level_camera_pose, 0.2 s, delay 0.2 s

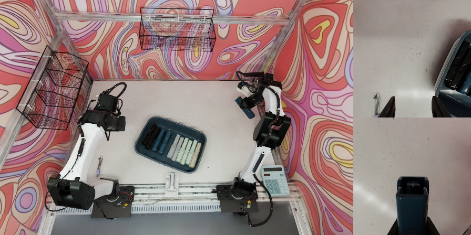R 405 857 612, -24 94 25, 83 7 56, 25. L -258 777 428, -1 91 40, 100 0 2, 44. Camera 980, 2 85 52, 100 -3 0
R601714403476594525583507556025 L436694357499591540600500502044

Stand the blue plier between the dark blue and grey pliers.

R589709400482593533591504540009 L436694357499591540600500502045
